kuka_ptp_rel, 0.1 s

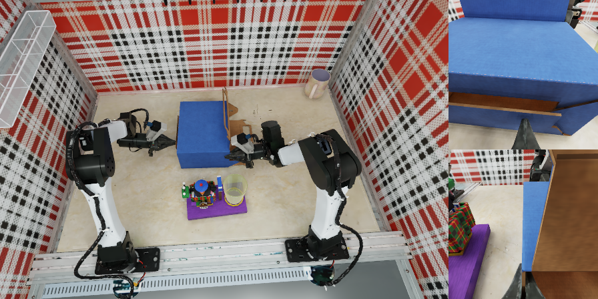R joints 18 114 49 28 -67 -34, 330 -35 91, 2 97 -24, 100 -2 0, 2. L joints 4 129 83 -45 72 89, 409 172 80, 6 -95 -31, -100 -7 2, 0. Camera -111 3 874, 51 -3 -86, -6 -100 0

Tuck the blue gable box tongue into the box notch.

R: PTP_REL {A1 0.00, A2 -0.11, A3 0.02, A4 -0.13, A5 0.00, A6 0.00}
R: GRIP(0.0)
